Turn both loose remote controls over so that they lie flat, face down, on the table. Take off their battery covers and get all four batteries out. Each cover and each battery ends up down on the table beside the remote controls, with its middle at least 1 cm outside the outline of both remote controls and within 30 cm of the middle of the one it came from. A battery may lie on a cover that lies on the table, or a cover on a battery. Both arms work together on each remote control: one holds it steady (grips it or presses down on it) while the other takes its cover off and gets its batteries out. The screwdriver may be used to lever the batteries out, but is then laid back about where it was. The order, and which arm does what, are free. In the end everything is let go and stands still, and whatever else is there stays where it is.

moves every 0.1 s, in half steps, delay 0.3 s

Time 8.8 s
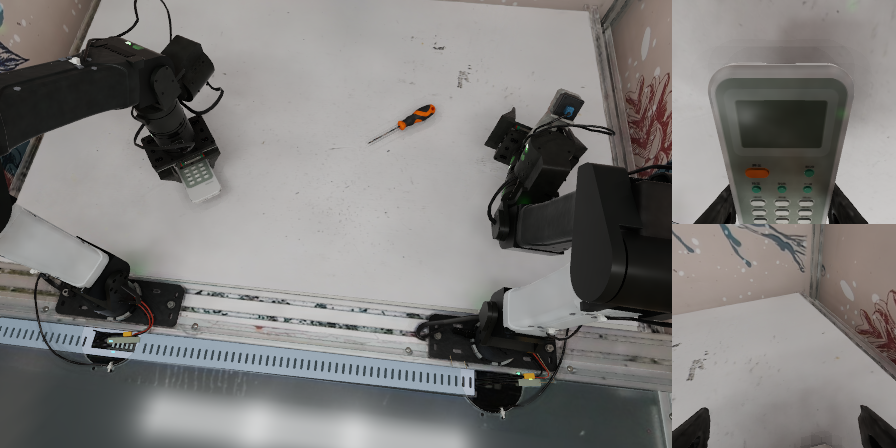C567 R588658363539523589591504459093 L438673343500600499587501550056

L498480498
L500480498
L500480500
L500484502
L500488502
L500490502
L502490504
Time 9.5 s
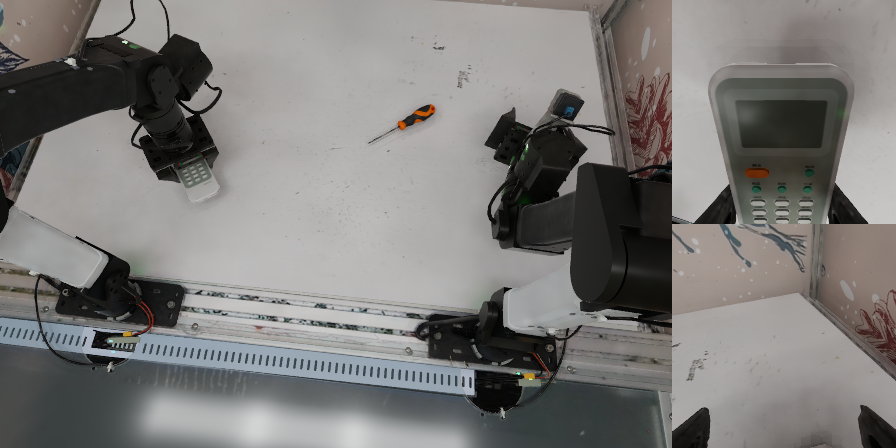C567 R588658363539523589591504459093 L437672343500600499587501550056

L502490504
L500490504
L500490504
L502490504
L502490504
L502490504
L500490504
R491456509496496502500 L511490509514518498490
R484414516493492505500 L520492516524536497490
R453418544483476514500 L527492521534550498490
R423460563468462524500 L525498521536556500490
R392554563442452535500 L525500525539556504490
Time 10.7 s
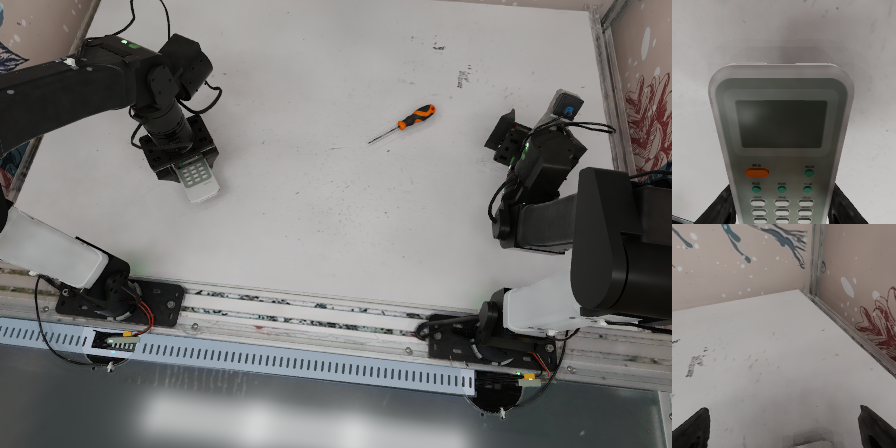C567 R588659363539525589591504459093 L438671343500600499587501549056

R379602552428446540500 L528496531543556503490
R371600533429448544500 L530492535545558503490
R370582523435450546500 L530488535547556503490
R366562507437454547495 L534484536549556503490
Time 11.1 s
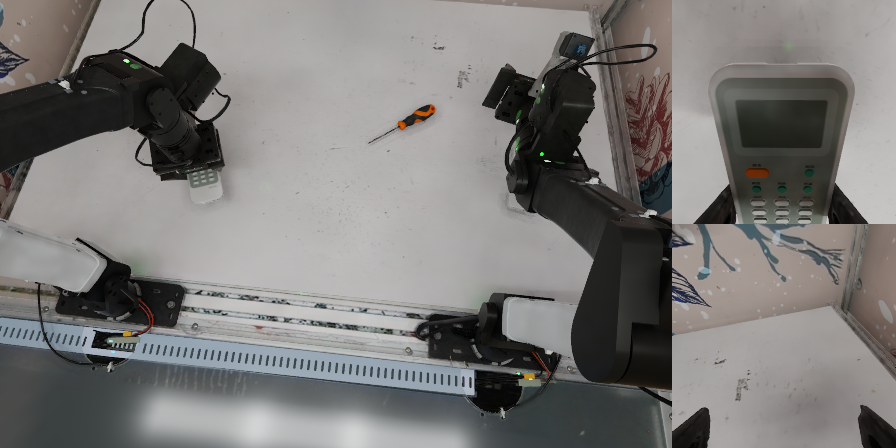C567 R578644375521534592596510474093 L442671343503599513597494522056

R365554495437456549495 L536480536549556505490
R365546477433460550500 L538476536551556504490
R367540465431462550500 L540472536553554504490
R370530452429466550500 L542468533555552504490
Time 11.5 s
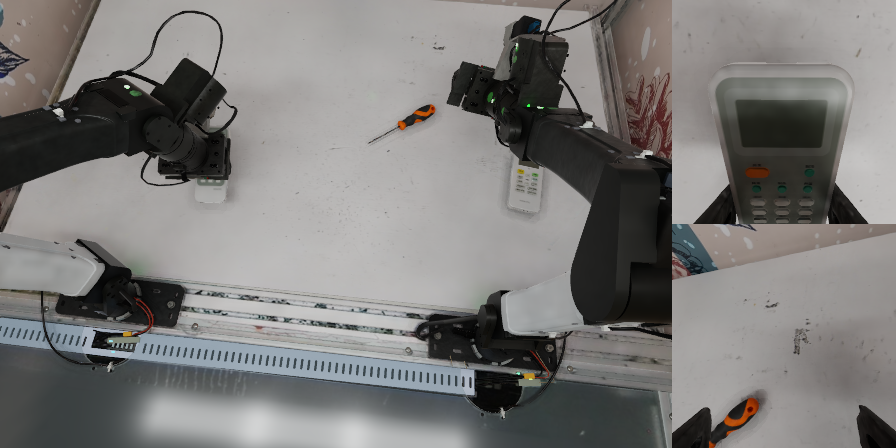C567 R560655381490562578597525493090 L446671344508596528600494493056

R373522442425468551500 L544462533557552506490
R375510430423472549500 L546458533559550505490
R379500423421474549500 L546454531561548503490
R384488415417478548500 L546448529563546503490
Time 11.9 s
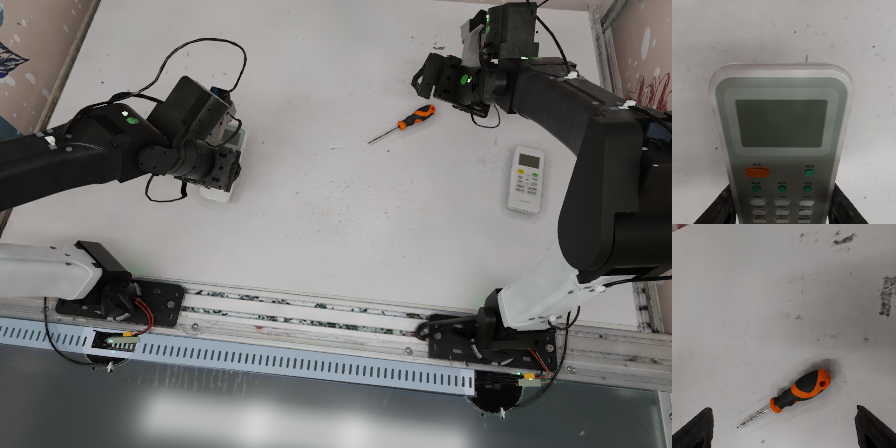C567 R542660380462576554589545499089 L451669344516589542594500465056

R387478410415482546500 L545444527563546503490
R393468407412484544495 L547436525565544503490
R399458405410486542495 L547434521566542501490
R403448406406490541500 L546430517568540500490
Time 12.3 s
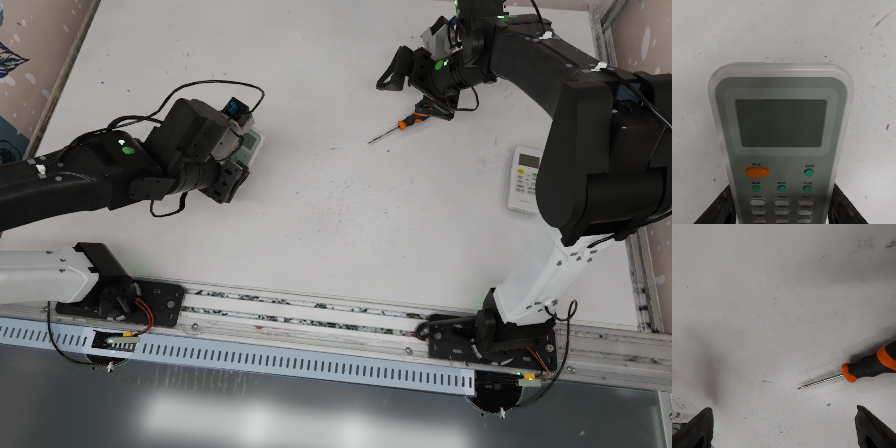C567 R525659375441578523578562492089 L456667344525580554581514443056

R409438408404492539500 L544426513570538500490
R411430411402496537500 L544418511572536498490
R416422415401500535500 L541412507572534496490
R412430415409502528500 L532422513558522493490
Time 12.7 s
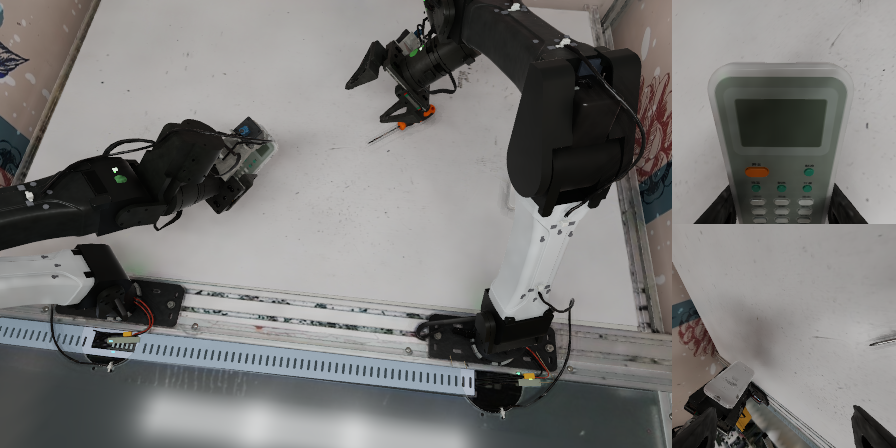C567 R510654367427568492567569473085 L461664343536568564564532430055

R410438416416502524500 L524432517541510489490
R415458423438502517500 L516444520529502487490
R422476434455504511500 L514454519521498486490
R451486455469506508500 L512458517519498486490
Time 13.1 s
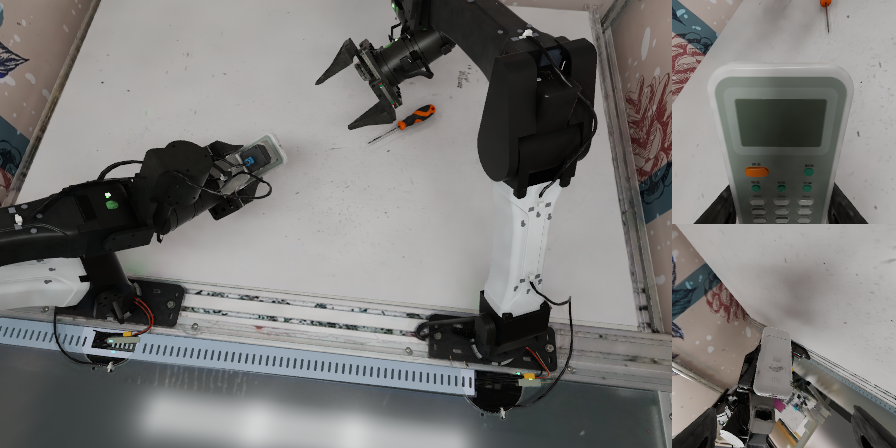C567 R497647359419550470558564450085 L465659341546553571549552429056

R475476475481506506500 L512460515516498484490
R489460491491504509500 L512460515516498484490
R495460491493502509500 L512462513514498484490
R499464488493502509500 L512462513514496484490
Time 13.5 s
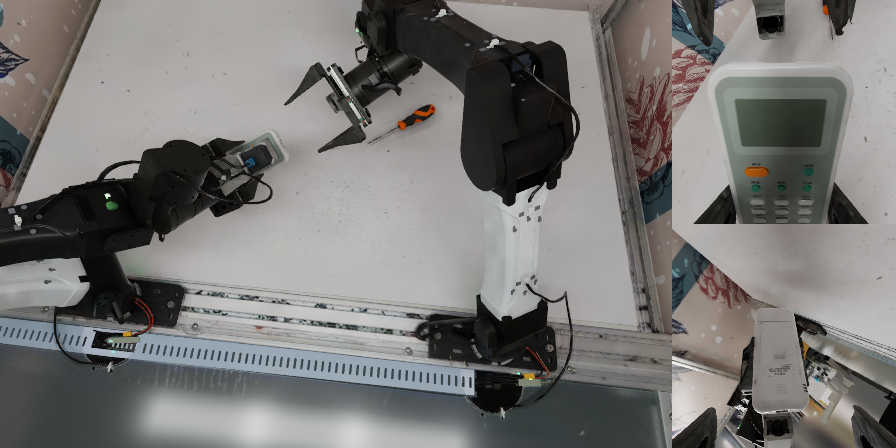C567 R486648350418542461557554438085 L465657342547551572547555431056

R499464488493500507500 L512462513514496484490
R498464486493500507500 L512462513514496484490
R500464484493500507500 L512462515514498484490
R500464484493500507500 L512462515514498484490
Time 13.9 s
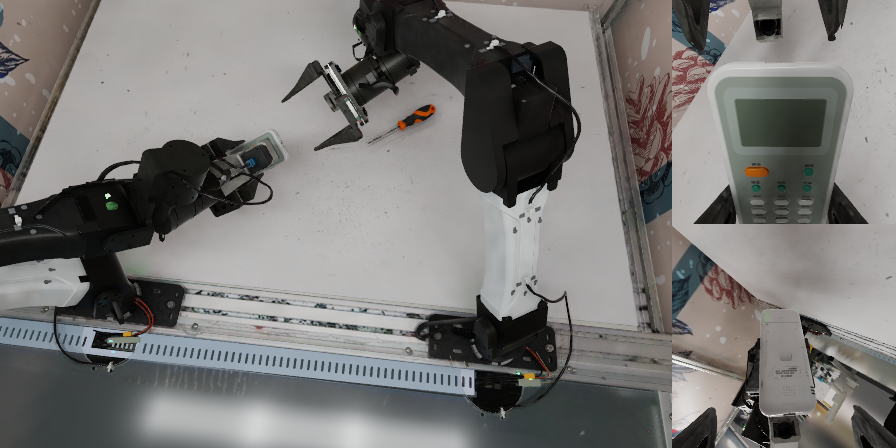C567 R485648351417541462555554437085 L465657342547551573547555431056

R500464484493500507500 L512462515514498484490
R500466484493500507500 L513462513512498483490
R500466484493500507500 L512462513512498483490
R500468486493500507500 L512462513512498483490
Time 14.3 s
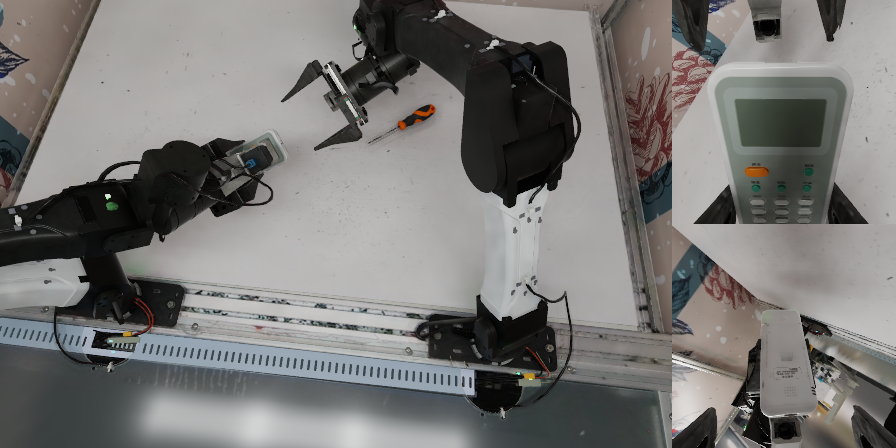C567 R485648351417541462555554437085 L465657342546551573547556431056

R500474486493500505500 L513462513512498483490
R501478488492500503500 L513462513512498483490
R501478488492500503500 L513462513512498483490
R501478488492500503500 L513462513512498483490
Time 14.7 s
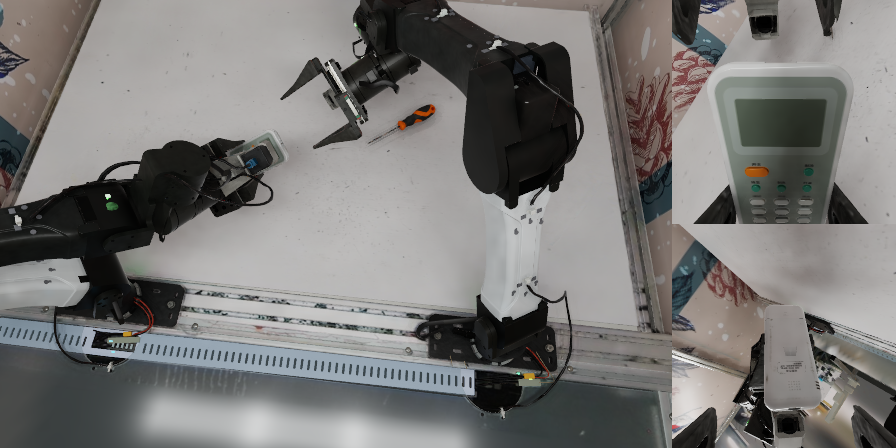C567 R485646351416540462554556437085 L465657342546551573547556431056

R501478488492500503500 L513462513512498483490
R501478488492500503500 L513462513512498483490
R501478488494500503500 L513462513512498483490
R501480490 L513462513512498483490
R501484492 L512464513512498485490
R499488494 L509468511511498487490
R500492496 L507476509509498489490
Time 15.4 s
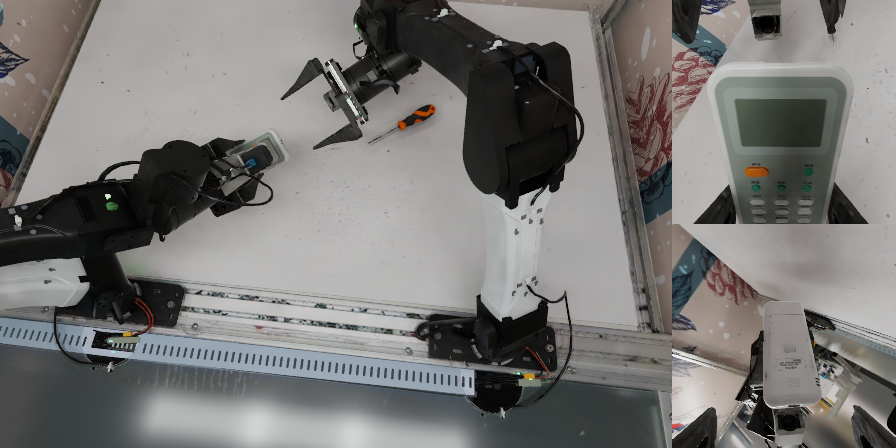C567 R485645350416538462554554436085 L465656342547550573547556432056

R500494496 L507482507507498491490
R500494496 L505484506507498493490
R500494496 L505484506507498493490
R500494496 L503486506505498493490
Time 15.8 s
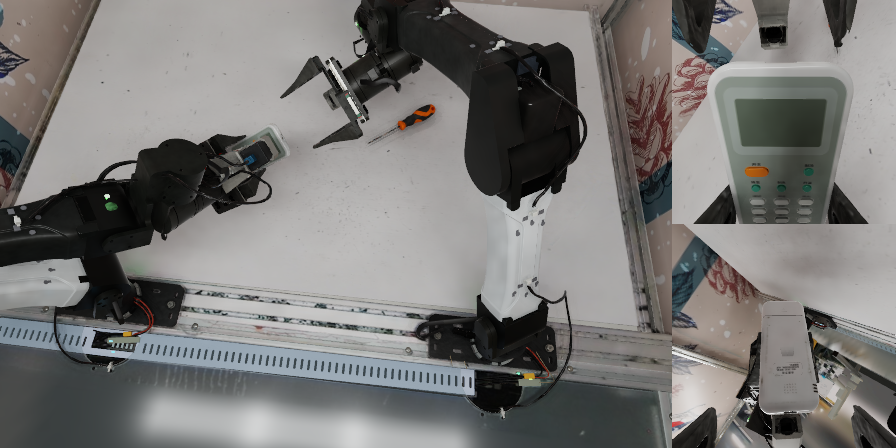C567 R485644350416538462554554436085 L466654343549546574549556433056

R500494496 L503486506505498493490
R500494496 L505486506505498493490
R500494496 L505486506505498493490
R500494496 L505486506505498493490
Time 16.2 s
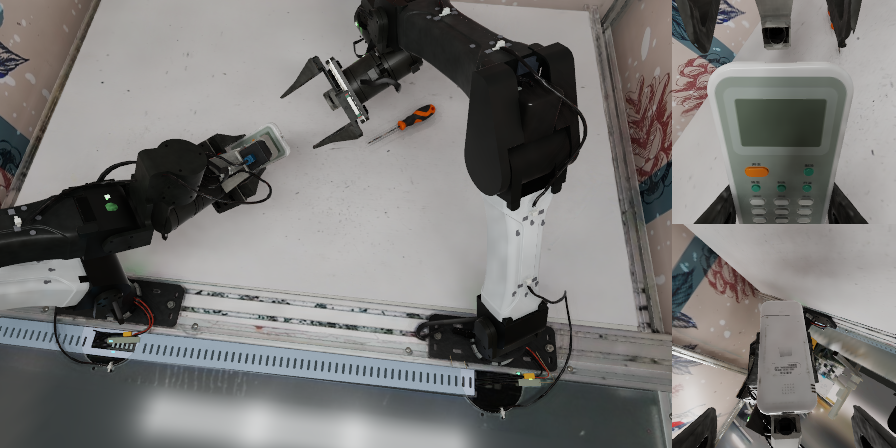C567 R485644350416538462554554436085 L466654343548546575550556434056

R500496498 L505486506505500493490
L505486506505500493490
L504488504504500496490
L504490504
L504490504
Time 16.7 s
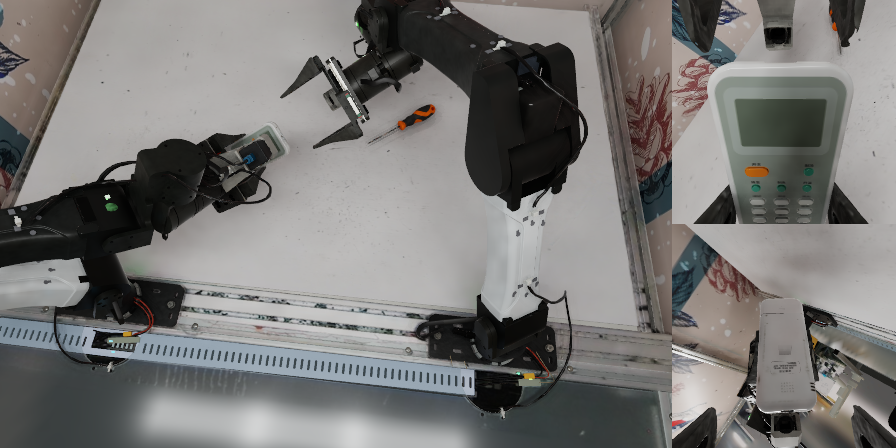C567 R485643349416538462554554435085 L466654343548545575550556434056

L502490504
L504490502
L504490502
R487502489500500504500 L502494500
R473504479 L498500500500500500490
R465506472499500506500
R461506474499500506500
R466508486499502506500
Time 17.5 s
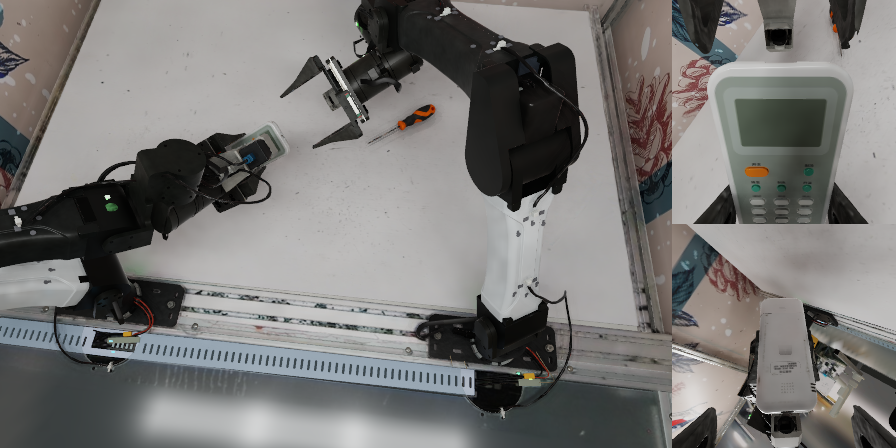C567 R485643349415537462553554435085 L466654343548545575550556434056

R477510497
R482510498
R483508496
R481508492498500502500
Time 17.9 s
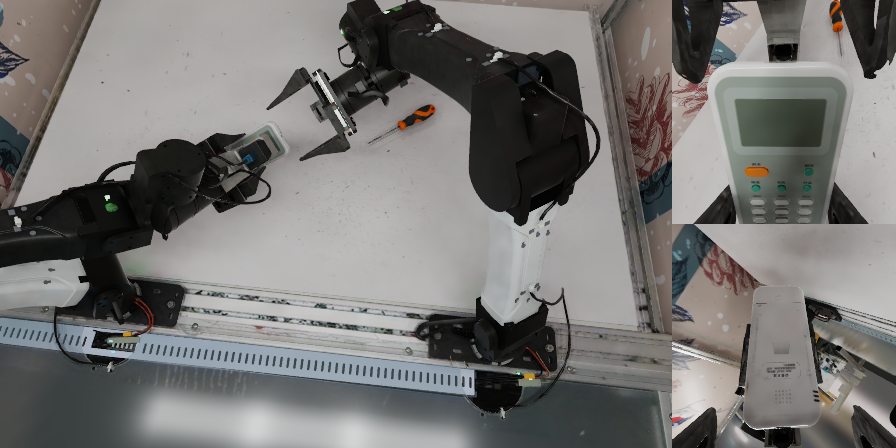C567 R480643344415535460553554435085 L466654343548545575550556434056

R481508490
R481510490498500504500
R485510490
R489508495
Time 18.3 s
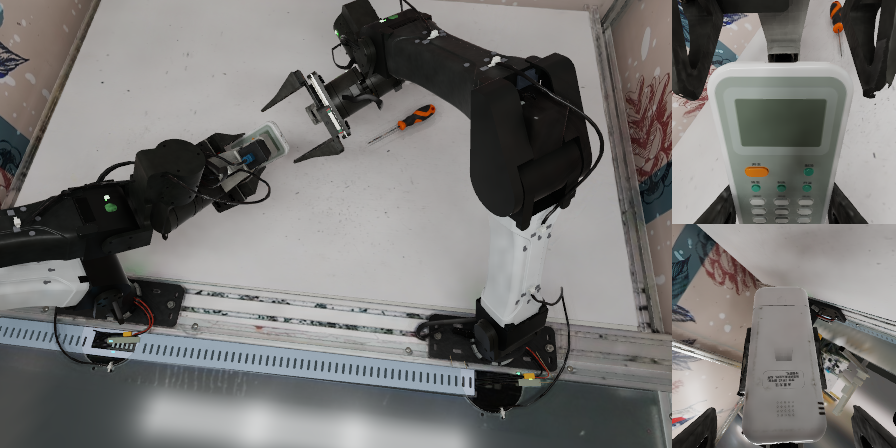C567 R477643343414534461552555434085 L466653343549544575551556434056

R492504499
R496504500
R498506498
R498506498
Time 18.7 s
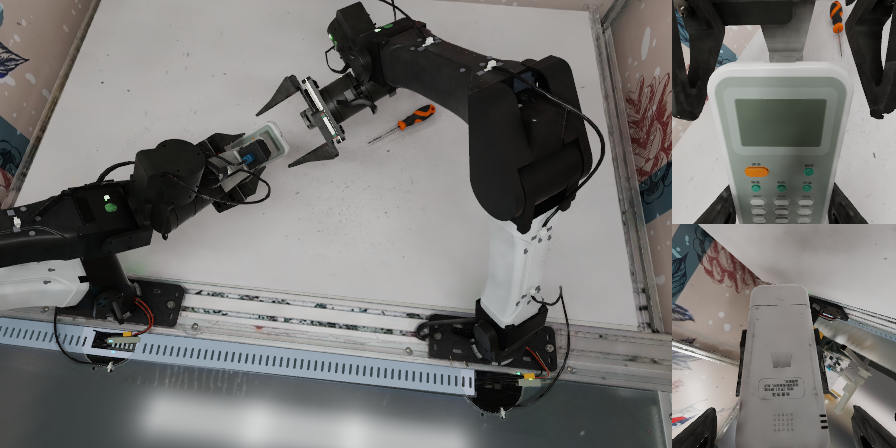C567 R476644341414532461551554433085 L466653343549545575551556434056

R498508498
R498508498
R498508498
R498508498
R498508498
R498506498
R498506498
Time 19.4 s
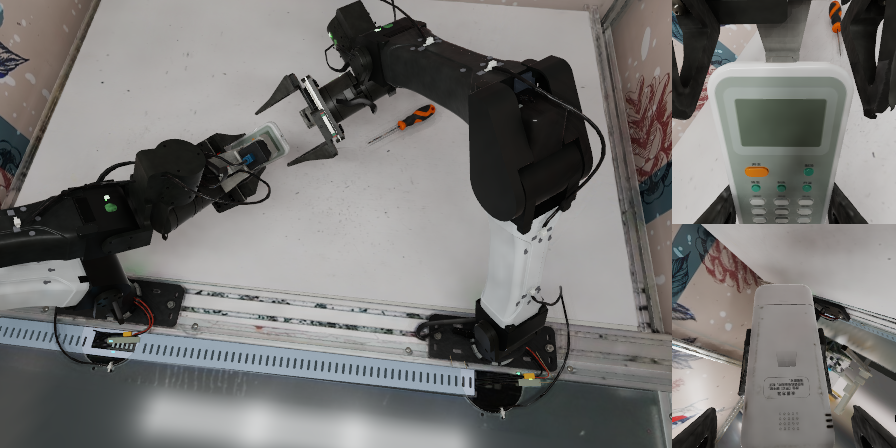C567 R475644342414532461551555433085 L466653343549545575550556434056

R498506496
R498506496500500500491
R498506498500500500491
R498504498502500500482
R498504498502500500482
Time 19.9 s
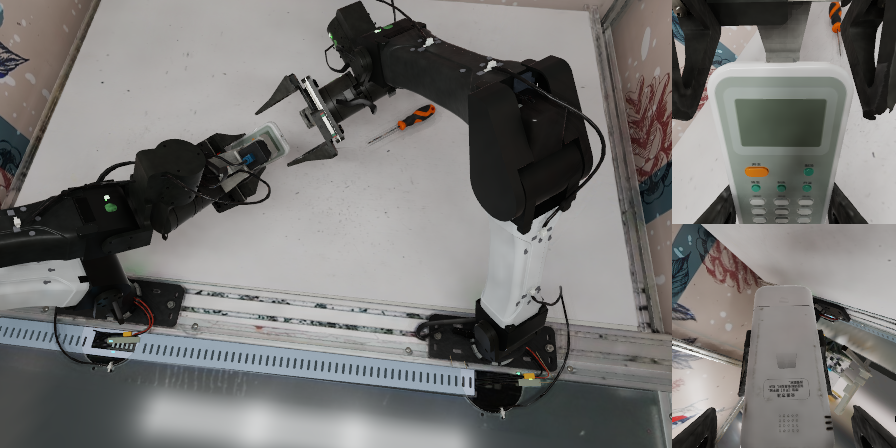C567 R475644342414532461550555433083 L466653343549545575550556434056

R498504498502500500482
R498506498502500500482
R498504498502500500482
R498504498502500500483
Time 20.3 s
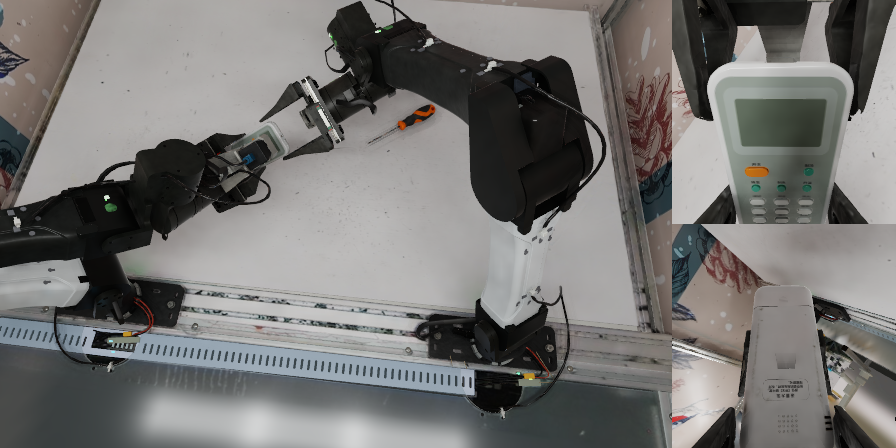C567 R475644342414532461550555433061 L466653343549545575550556434056

R498504498502500500491
R498504498502500500491
R498504498502500500491 L502500500500500500527
R498504498 L502500500500500500527
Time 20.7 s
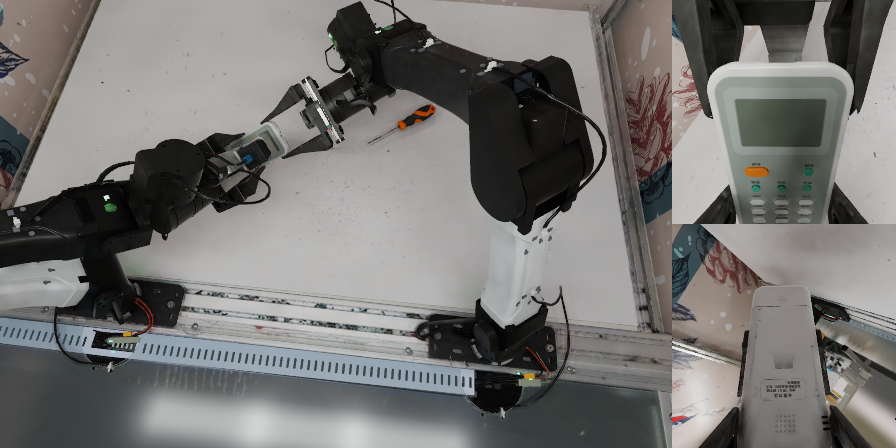C567 R475644342414532461550555433055 L466653343548545575551556434056

R498504500 L500500500500500500518
hold
hold
hold
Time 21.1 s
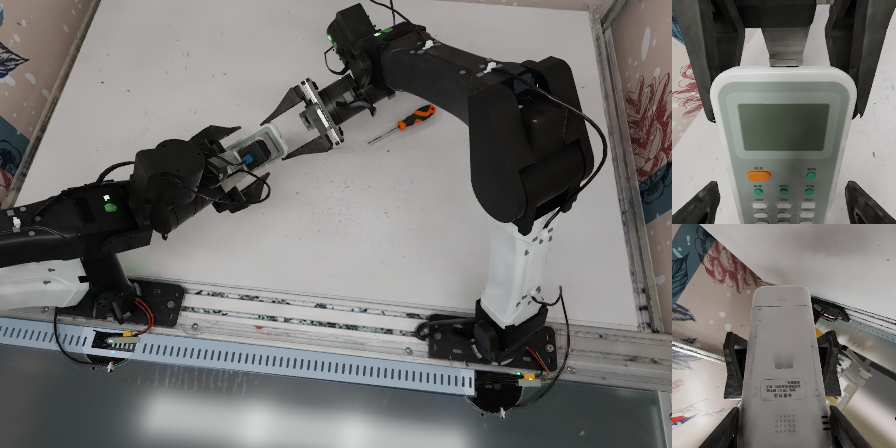C567 R475645341414532461551555433055 L466653343549545575550556434081

L484486480
L471474457
L455464439
L459484456496494504500
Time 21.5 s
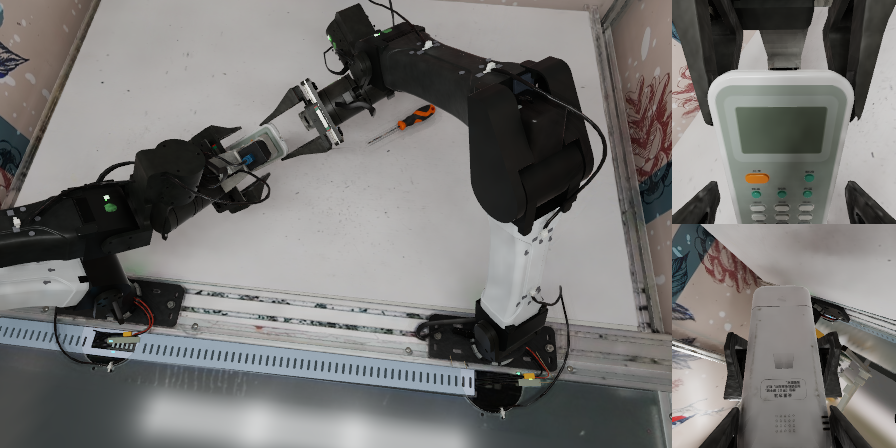C567 R475645341414532461550555433055 L466653343549545575550556434081

R492508501513500494490 L437496475487480510500
R484514500527498489490 L420494489479470508500
R484512500527498489490 L427488492482470504500
R480514498535496488490 L424492509478466500500
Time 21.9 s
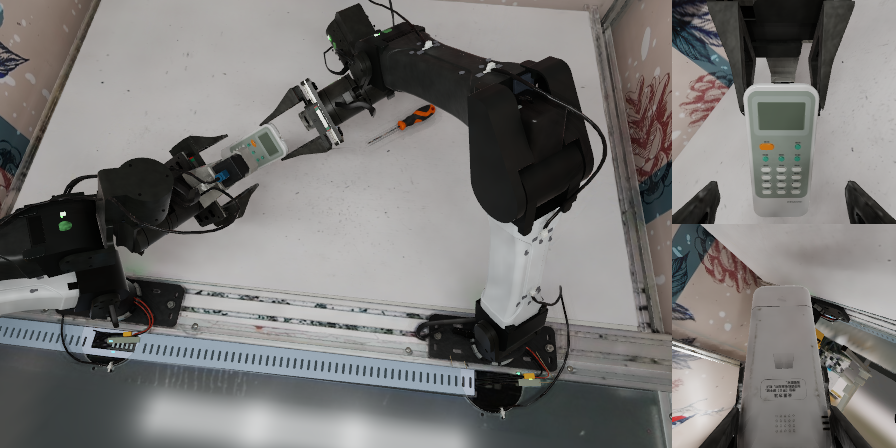C567 R475645341414532461551555434055 L463646334555540574550555433081

R478516504543496485490 L420506525472462501500
R473520507551494484490 L415512536468458500500
R471520507554494482490 L421506533465462494500
R469518514556494482490 L433504528465468492500
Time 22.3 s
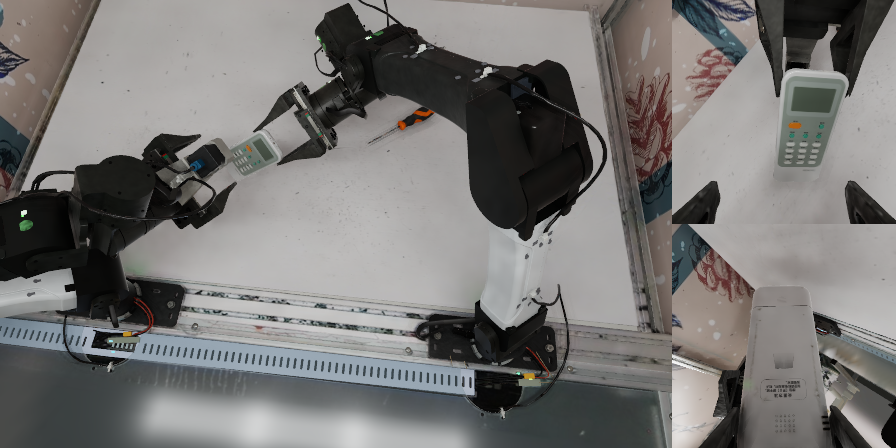C567 R472647340417542464555559441055 L453644334545546577559549436081

R470514518558496483490 L438506525465470490500
R470512521560496483490 L448510522463472490500
R468508524563496485490 L454510521462474488500
R469510526563494485490 L462508522464472488500
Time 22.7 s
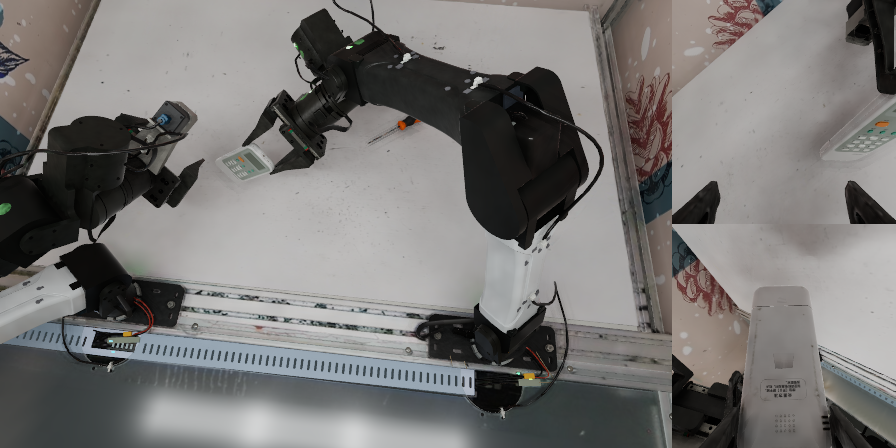C567 R468652338424557470564563457055 L439644341527556579575539447081

R469510528563496485490 L466508524466470486500
R471512527562496483490 L473508525466470486500
R471510529562496483490 L473508525466466486500
R471510527562496483490 L477508527468464485500
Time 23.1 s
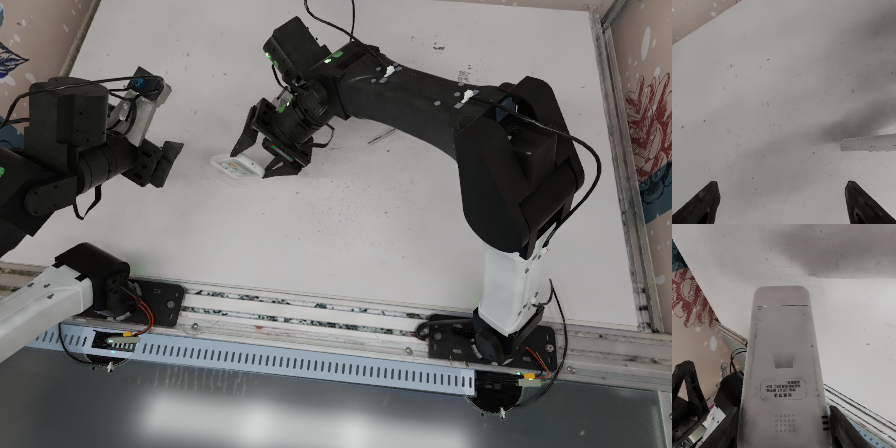C567 R464654337430568480571566474055 L431645346517566573584529455081

R471508529563498485490 L479510525468462487500
R469510532563498485490 L481512524468460487500
R471510531563498485490 L483512524468458487500
R470506534563498485490 L484516522468456487500
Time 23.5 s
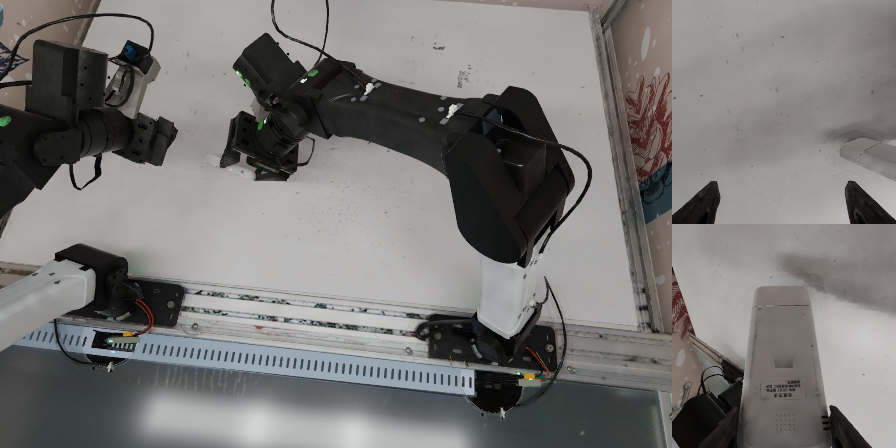C567 R460658337438578495578562494055 L426647351510577564592517465081

R470510534563498485490 L484514520468456487500
R468512536562500483490 L486516518467456490495
R470518536562500483490 L486518518465456490495
R468522538562500481490 L490522515465456490500
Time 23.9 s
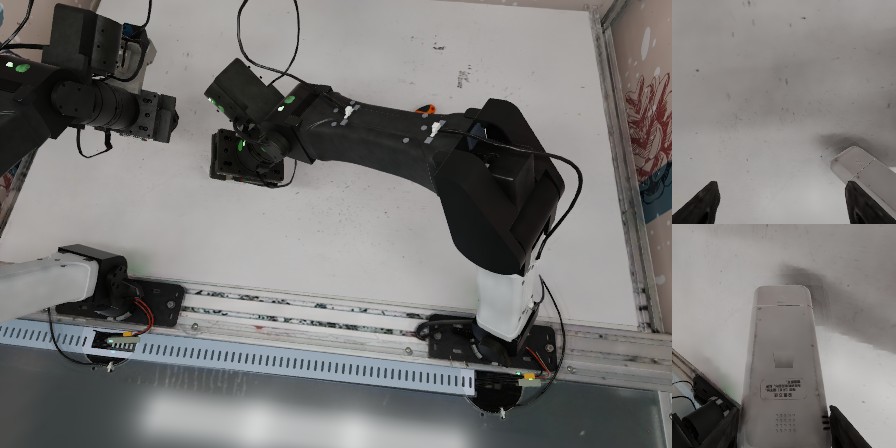C567 R455660336445582514583553516055 L425650357503586550598507483081

R470532538562502479490 L489522513463454490500
R470536538562502479490 L489524509463454490500
R470532536562502479490 L489524507463454490500
R470528536562502481490 L490526503461454490500
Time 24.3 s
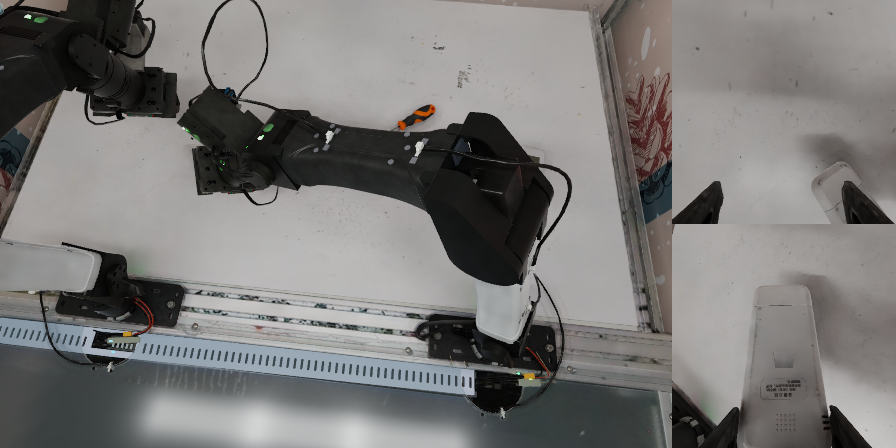C567 R450661336449580532585541533055 L424652363499592538600501501077

R468524538562502483490 L492526501459454491500
R470532536562504483490 L495530494459456493495
R470538536564504483490 L498534486457456493495
R480554533553506488490 L508542463461462494500
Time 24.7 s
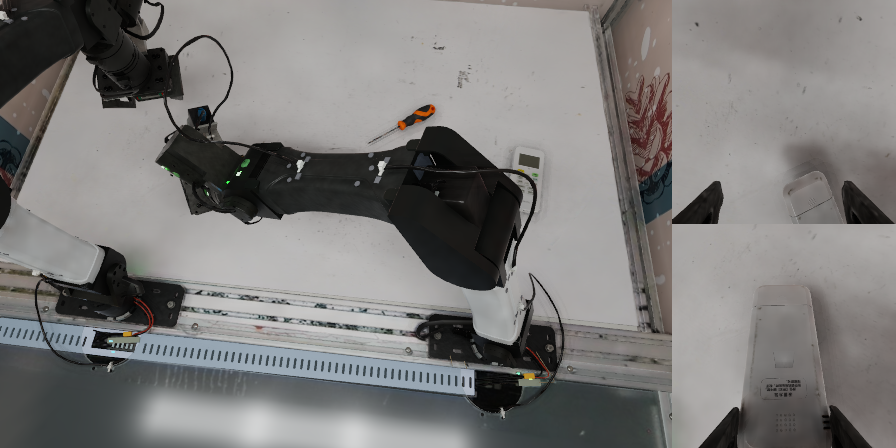C567 R446665336455575548586522545055 L424655369498597525598497522077

R487558532540508494490 L512546448465468496500
R493552531530510499490 L513544440470474497500
R496528533523512503490 L508538445474480499500
R495516527519510506490 L506540449478486500500
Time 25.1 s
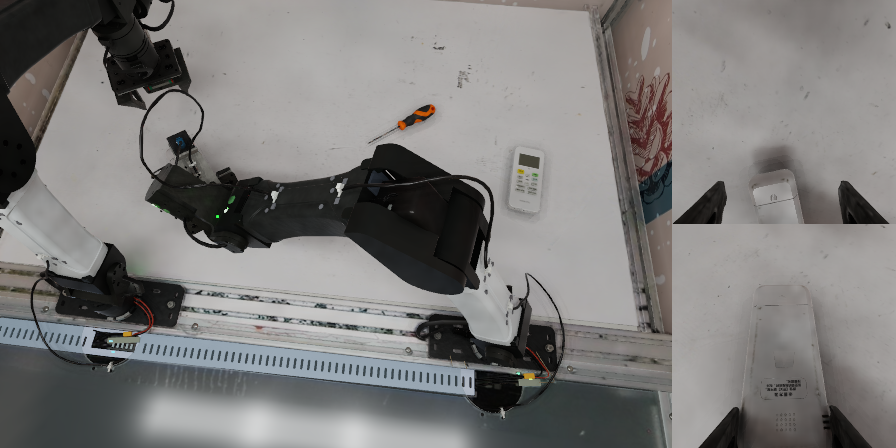C567 R442672337458567561585505552055 L425659372499599513593496537073

R497510523515510504490 L505540453480492502500
R498516520512510503490 L503540455482494502500
R502520518512510501490 L504532461486496504500
R502522518512510501490 L502528466488496503500
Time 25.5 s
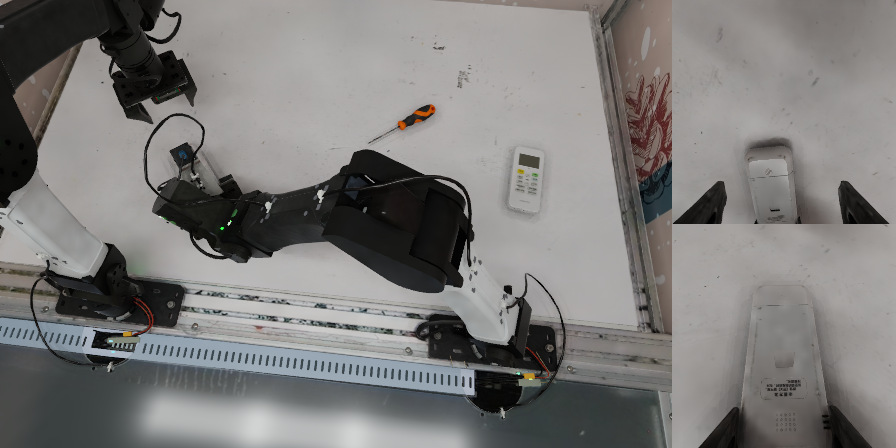C567 R441678338459563566585500553055 L427664367501600506588496547073

R502520518510510501490 L502524468488496503500
R504520518510510501490 L500522468490496503500
R504520518510510501490 L500520468490496503500
R504520516510510501490 L498518468488496503500
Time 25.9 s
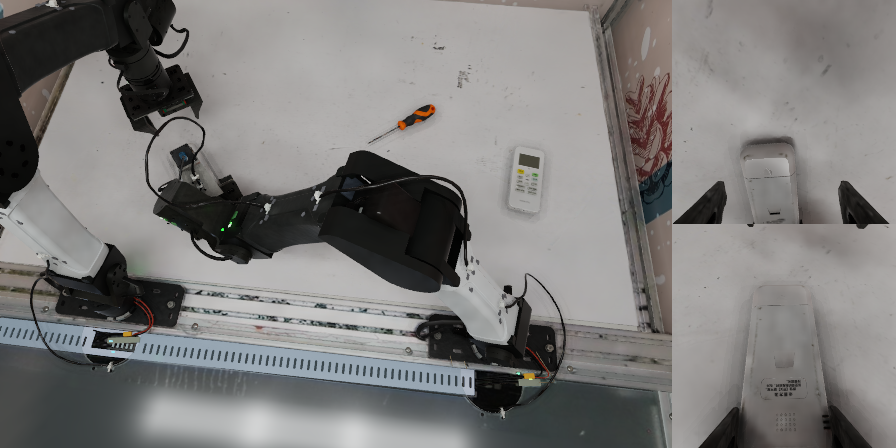C567 R440679338459562567585500553055 L428668365501600504588497547073

R506520515510510501490 L497510470490496503500
R506520515510510499490 L495504474490496503500
R508520515510510499490 L495504470488498503500
R506518515508510499490 L495502472488498503500
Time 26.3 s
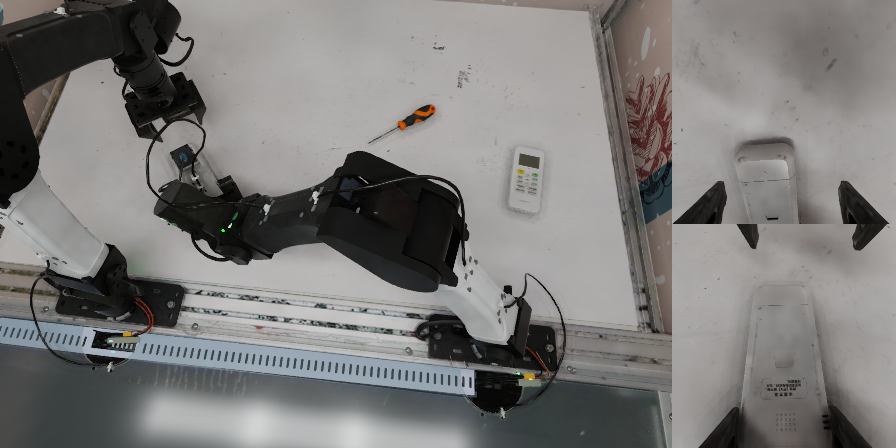C567 R440680339458561567585500553055 L429671364501600504588497548073

R508518515508510499490 L495502470488498503500
R508518515508510499490 L495502472488498503500
R508518515508510499490 L495502472488498503500
R508518515508510499490 L495502470488498503500
R508518515508510499490 L495502472488498503500
R507516511508508497490 L495502470488498503500
R507514507506506497490 L495502470488498503500
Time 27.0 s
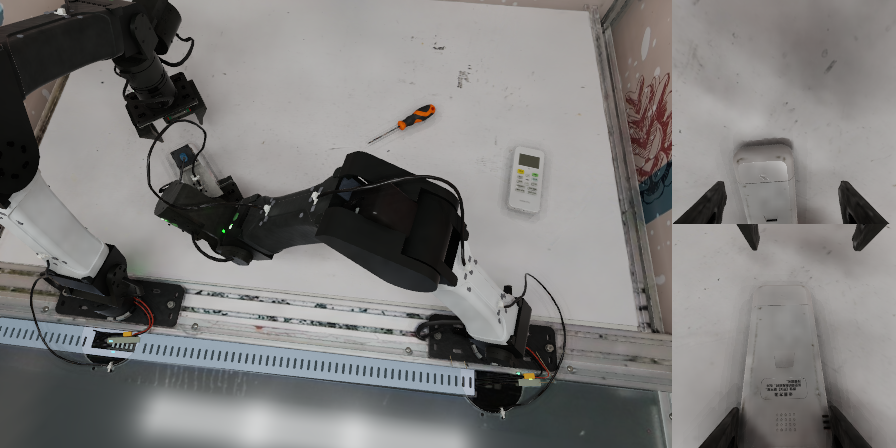C567 R440680339458561567585500553055 L429671364501600504588497548073

R506512503 L495502472488498503500
R506512501 L495502470488498503500
R506512499 L495502470488498503500
R506510499 L495502472488498503500
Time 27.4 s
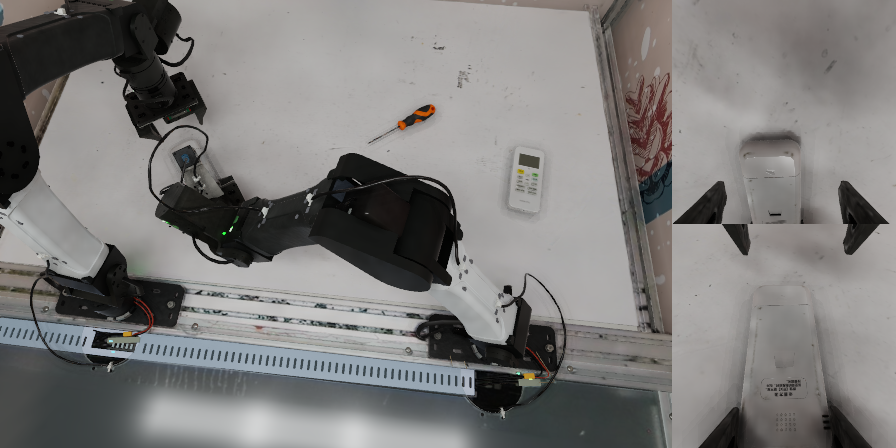C567 R440681340460558571587499550055 L429671364501600504588497548073

R506510499 L495502472488498503500
R506510499 L495502472488498503500
R506510499 L495502470488498503500
R506510499 L495502472488498503500
R506510499 L495502474490498503500
R506510499 L495502474490498503500
R504510498 L495502474490498503500
R504510498 L495502474490498503500
R504510498 L495502474490498503500
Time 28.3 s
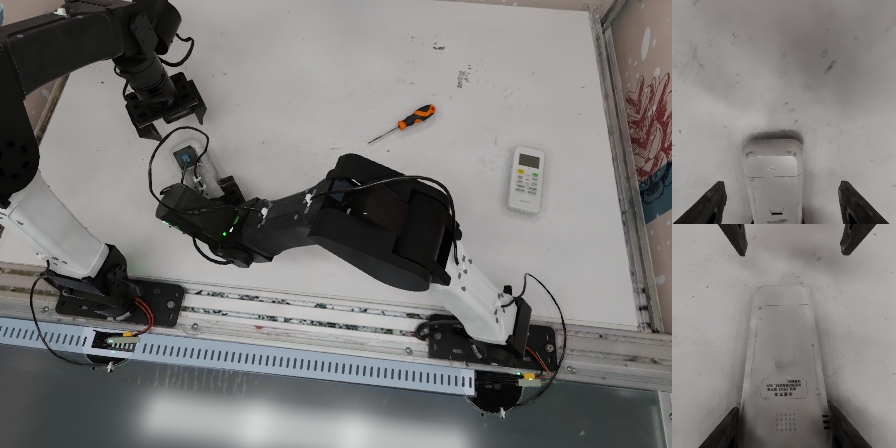C567 R440681341460557572587499549055 L429671364501600504588497548073

R504510498 L495502476490498503500
R504508498 L496500484494498503500
R504508498 L497498490
R504508498 L497498494
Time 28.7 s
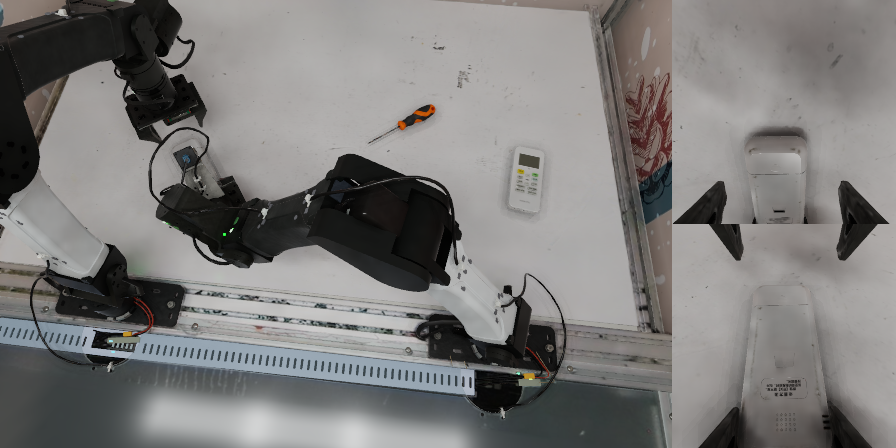C567 R440681341460557572587499549055 L429671362501600502587498548073

R504508498 L497498494
R504508498 L498500496
R504508498 L498500496
R504508498 L498500496
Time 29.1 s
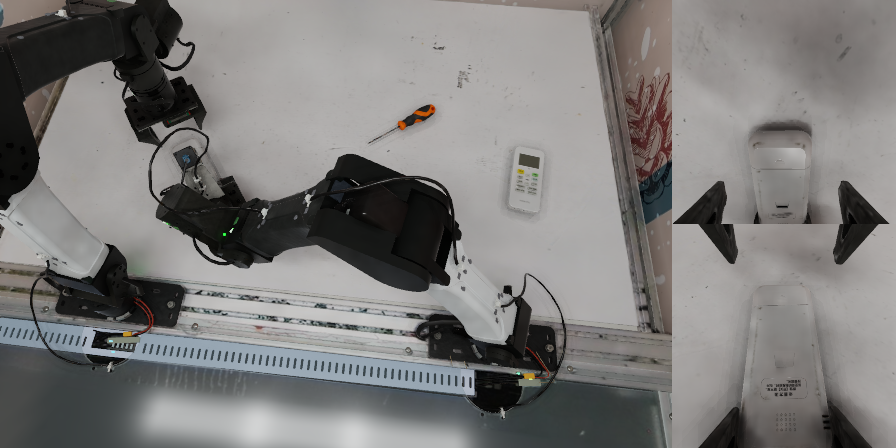C567 R440681341460557572587499549055 L428671361501600501587499549073

R504508498 L498500496
R504508498 L498500496
R504508498 L498500496
R504508498
R504508498
R504508498
R504508498
R502504500 L498516498
R500502500500500500490 L498528498
R500500502 L500534500500498500500
L501524510
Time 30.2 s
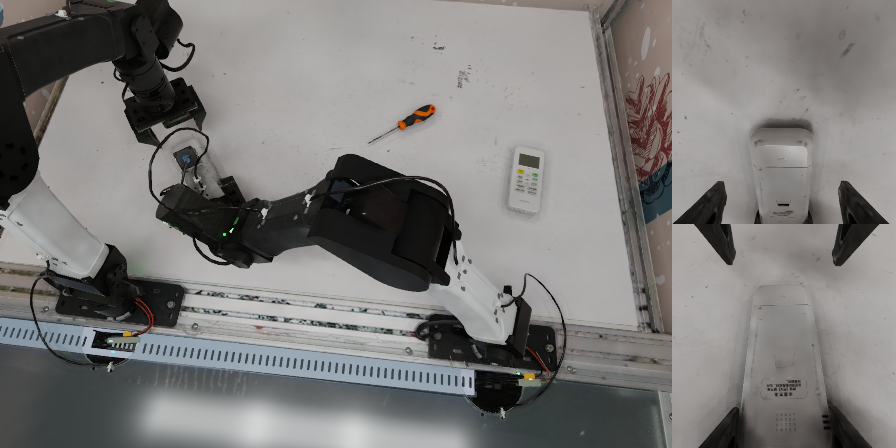C567 R440681341460557572587499549055 L428671361500600500587500549073

L504524516
L504526514
L503530510
L503532508500498500500
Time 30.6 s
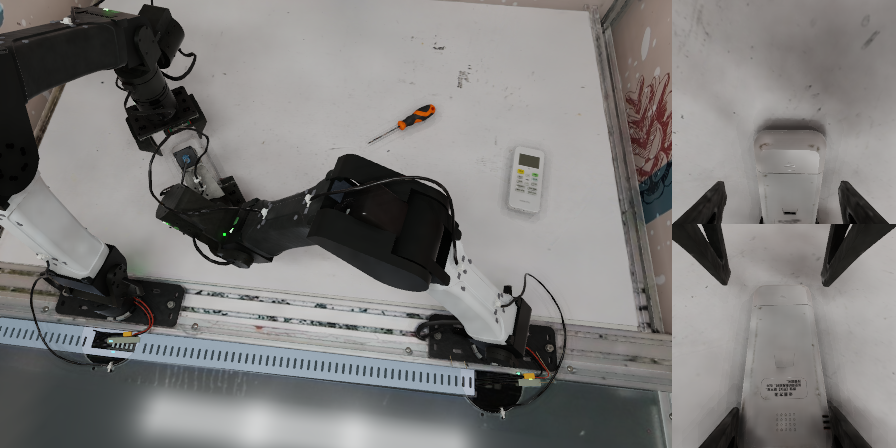C567 R440681341460557572587499549055 L428675359500600499587501550073

L503534508
L503536508
L503532508
L503524510
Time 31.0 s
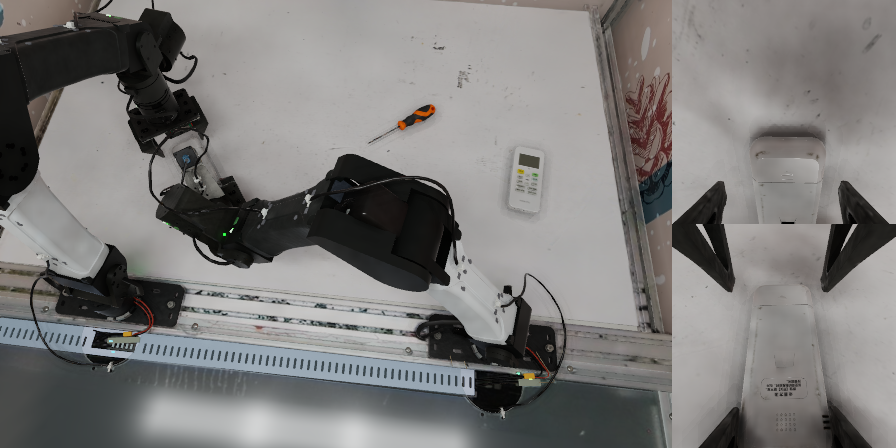C567 R440681341460557572587499549055 L428677359500600500587500550073

L501518510
L501516508
L501516508
L501516506
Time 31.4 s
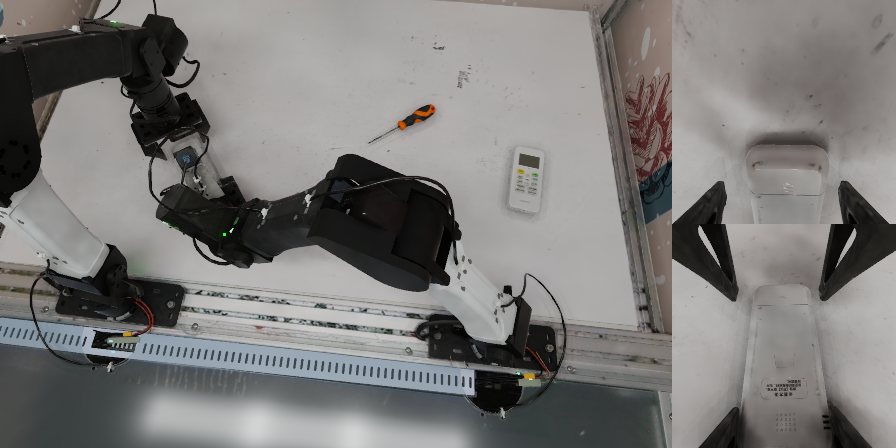C567 R440681341460557572587499549055 L428679359500600500586500550073

L501516506
L501516506
L501516506
L501516506
L501514506
L500510504
L500504504
